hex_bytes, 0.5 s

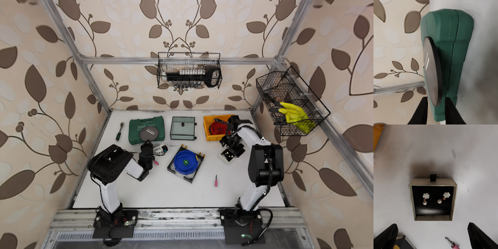R 255 802 452, 0 100 1, 65 1 -76, 92. L -237 819 517, -16 28 95, 6 96 -27, 23. Camera 885, 0 78 63, 100 0 0

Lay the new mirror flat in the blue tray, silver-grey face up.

8008008008008008000607F18028C47FD7F2801C0A
